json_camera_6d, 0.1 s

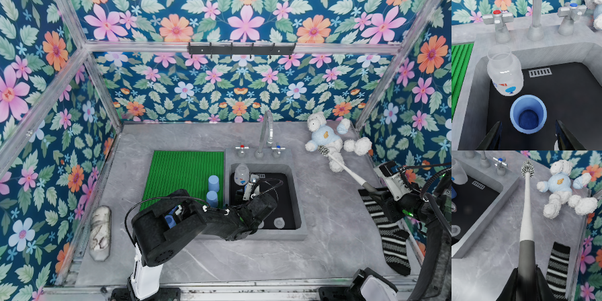R 428 122 699, -21 -12 97, 88 -46 14, 19. L 87 153 881, 13 -34 93, 99 15 -8, 56. Camera 856, 1 -63 -77
{"right": {"position": [0.428, 0.122, 0.699], "rotation": [-0.428, -0.881, -0.199, 0.878, -0.458, 0.138], "gripper": 0.019}, "left": {"position": [0.087, 0.153, 0.881], "rotation": [0.110, -0.927, -0.358, 0.986, 0.148, -0.080], "gripper": 0.056}}

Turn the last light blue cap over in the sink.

{"right": {"position": [0.428, 0.122, 0.699], "rotation": [-0.428, -0.881, -0.200, 0.878, -0.458, 0.138], "gripper": 0.000}, "left": {"position": [0.089, 0.151, 0.896], "rotation": [0.096, -0.929, -0.358, 0.986, 0.138, -0.093], "gripper": 0.058}}
